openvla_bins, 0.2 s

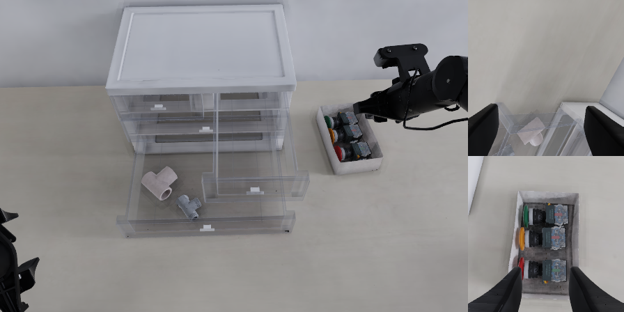R 282 -89 690, -11 6 99, 98 -13 12, 35. L -321 127 526, -10 -5 99, -38 -92 -9, 67. Camera 697, 0 -56 -83

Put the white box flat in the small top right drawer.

142 131 142 130 131 133 90 128 128 128 128 128 128 173
